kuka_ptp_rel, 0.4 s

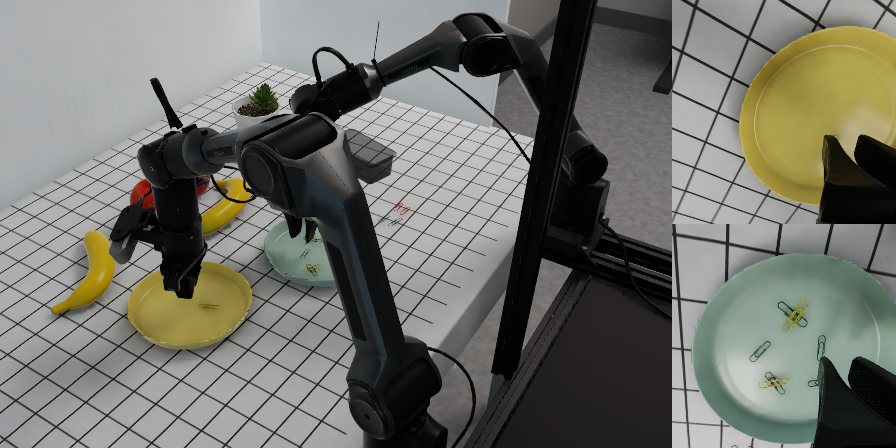R joints 43 124 -97 -1 62 -55, 327 16 43, 1 8 -100, 99 15 2, 19. L joints -11 113 -81 -1 59 -38, 389 226 53, 8 -2 -100, 49 -87 6, 19. Camera -249 799 776, 44 -67 -59, -83 -55 1

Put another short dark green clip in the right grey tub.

R: PTP_REL {A1 0.31, A2 1.91, A3 2.55, A4 0.07, A5 -4.44, A6 -1.17}
R: GRIP(20.8)
L: GRIP(19.9)
